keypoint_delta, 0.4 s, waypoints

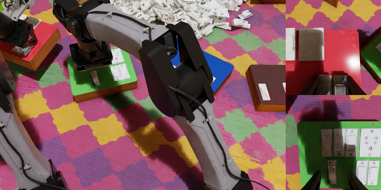R -142 624 501, -10 96 28, 96 2 29, 45. L -333 577 559, 19 88 43, 92 -1 -39, 46. Camera 710, 0 84 54, 100 0 0

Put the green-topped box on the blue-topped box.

R496515498503504499512499502 L500501499460502517542501482
